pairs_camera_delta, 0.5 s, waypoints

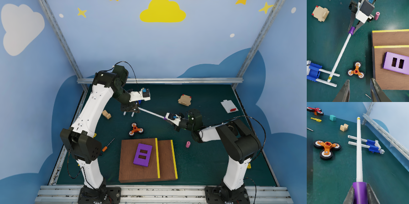R 78 99 931, -82 -19 53, 36 -90 23, 20. L -77 30 773, 51 48 71, 6 81 -59, 30. Camera 892, -1 -63 -78

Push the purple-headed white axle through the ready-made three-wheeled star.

R: position x=+71 y=-61 z=-44 rotation rx=+15.5 ry=+4.0 rz=+2.5 grip=-20 | L: position x=-91 y=-29 z=-16 rotation rx=+7.9 ry=-10.2 rz=-5.3 grip=+1
